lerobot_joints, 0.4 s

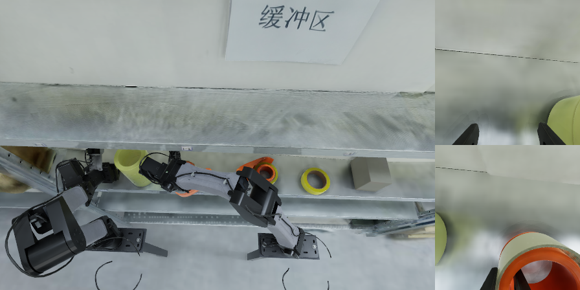R joints 69 124 97 -46 29 58, 247 105 71, 53 6 -85, 10 -99 -1, 17. L joints 31 71 16 9 35 15, 273 370 46, 76 -20 -61, -7 -97 23, 60. Camera -80 -45 893, 48 0 -88, 3 -100 2
{"right_j1.pos": 68.6, "right_j2.pos": 124.0, "right_j3.pos": 97.4, "right_j4.pos": -46.1, "right_j5.pos": 28.6, "right_j6.pos": 58.1, "right_grip.pos": 19, "left_j1.pos": 31.1, "left_j2.pos": 71.3, "left_j3.pos": 15.5, "left_j4.pos": 8.6, "left_j5.pos": 34.9, "left_j6.pos": 15.2, "left_grip.pos": 65}

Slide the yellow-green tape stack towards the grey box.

{"right_j1.pos": 68.6, "right_j2.pos": 124.0, "right_j3.pos": 97.5, "right_j4.pos": -46.6, "right_j5.pos": 29.7, "right_j6.pos": 58.4, "right_grip.pos": 0, "left_j1.pos": 31.1, "left_j2.pos": 71.3, "left_j3.pos": 15.5, "left_j4.pos": 8.6, "left_j5.pos": 34.9, "left_j6.pos": 15.2, "left_grip.pos": 64}
